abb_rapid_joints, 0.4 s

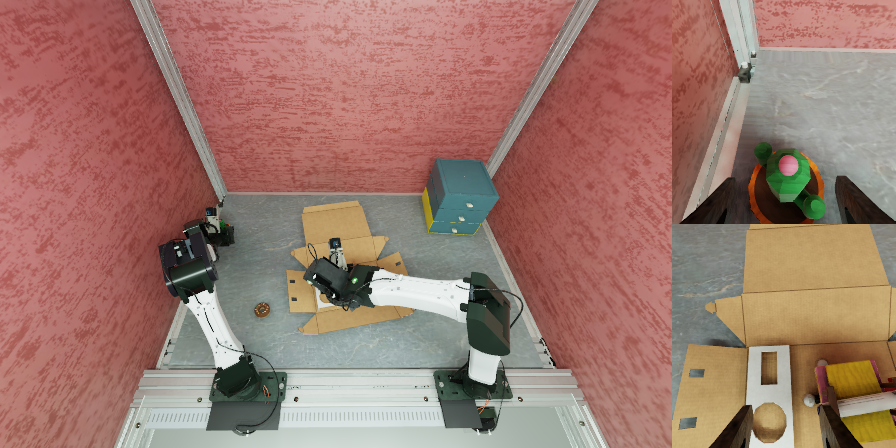R joints 67 109 86 -37 37 48, 277 75 152, 71 12 -69, 15 -99 -2, 44. L joints 28 128 70 28 23 12, 529 506 35, 88 2 -47, 3 -100 1, 71. Camera -130 85 869, 64 -2 -77, -1 -100 2
T_ROB_R: MoveAbsJ [66.5,108.8,85.9,-37.0,36.9,48.3], vmax, fine, tool0;
T_ROB_R: g_MoveTo 43.8;
T_ROB_L: MoveAbsJ [27.8,128.3,70.4,27.7,22.8,12.3], vmax, fine, tool0;
T_ROB_L: g_MoveTo 71.4;

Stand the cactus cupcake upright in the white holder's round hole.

T_ROB_R: MoveAbsJ [57.5,101.7,80.8,-34.9,25.6,40.4], vmax, fine, tool0;
T_ROB_R: g_MoveTo 24.4;
T_ROB_L: MoveAbsJ [27.3,129.4,71.4,28.6,22.0,11.9], vmax, fine, tool0;
T_ROB_L: g_MoveTo 72.2;
